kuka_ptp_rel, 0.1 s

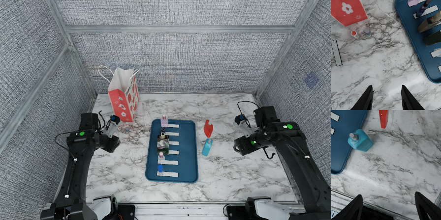R joints 4 68 71 -75 -7 -20, 237 -268 214, 30 13 -94, 41 -91 0, 76. L joints 11 66 59 -58 17 32, 268 303 185, 45 -21 -87, -43 -90 0, 42. Camera -119 58 896, 63 1 -78, 1 -100 -1

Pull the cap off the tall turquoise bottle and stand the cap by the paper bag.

END
